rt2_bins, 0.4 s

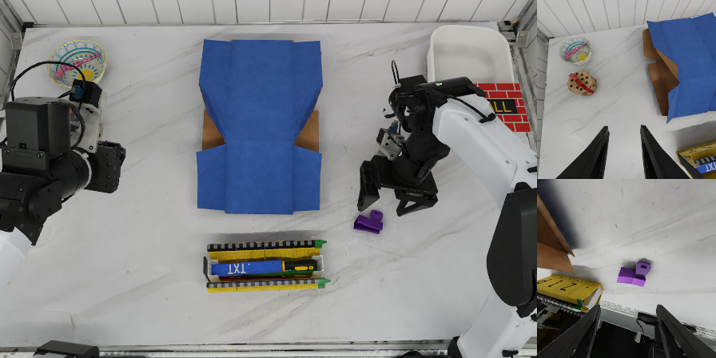R 276 -193 82, -30 26 -92, -6 -96 -26, 74. L 324 256 199, 62 -11 -77, -18 -98 0, 41. Camera -7 6 846, 40 0 -91, -1 -100 0

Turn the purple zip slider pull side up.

0 129 128 123 119 133 115 51 128 128 128 128 128 128 139
